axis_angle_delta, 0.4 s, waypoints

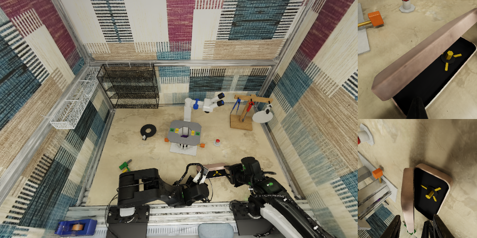R 176 -198 81, 53 42 -74, -78 -10 -61, 40. L 159 -68 36, 68 -49 -55, -61 -79 -4, 0. Camera -112 56 884, 63 -1 -77, -3 -100 -1

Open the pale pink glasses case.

right position: 1.8 0.9 -0.6; rotation: 0.13 -0.76 -0.64 2.4; gripper: 3.8
left position: 0.4 -1.3 -0.4; rotation: -0.87 -0.03 -0.49 2.9
